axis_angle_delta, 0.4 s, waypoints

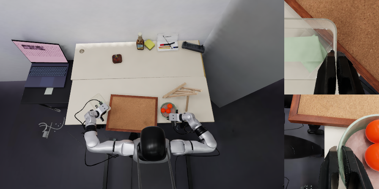R 193 -137 88, 8 69 -72, 100 -2 9, 7. L 254 333 90, 35 -31 -88, -78 -62 -9, 2. Camera 30 41 1096, 33 1 -94, -2 -100 -2

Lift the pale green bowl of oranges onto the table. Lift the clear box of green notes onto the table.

right position: 0.0 -1.0 -3.4; rotation: 0.13 -0.97 0.18 0.9; gripper: 0.0
left position: -0.4 6.0 -0.5; rotation: 0.01 0.03 1.00 18.0; gripper: 0.0
